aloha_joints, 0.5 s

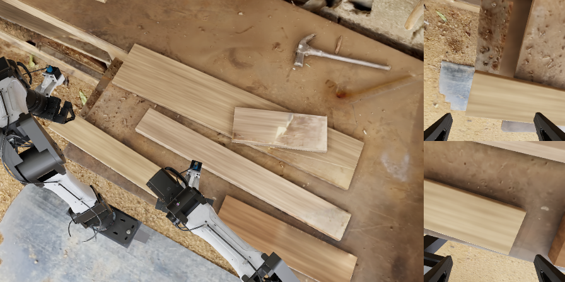R joints 74 120 99 -58 5 62, 140 115 71, 14 15 -98, 21 -97 -12, 95. L joints 60 104 76 -63 13 48, 196 576 75, 19 -10 -98, 19 -97 14, 95. Camera 24 -32 1144, 28 15 -95, 47 -88 0
[1.042, 1.808, 1.332, -1.092, 0.225, 0.844, 1.00, 1.285, 2.096, 1.720, -1.010, 0.093, 1.077, 1.00]

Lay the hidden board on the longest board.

[1.027, 1.839, 1.254, -0.981, 0.224, 0.827, 1.00, 1.278, 2.136, 1.674, -0.927, 0.084, 1.072, 1.00]
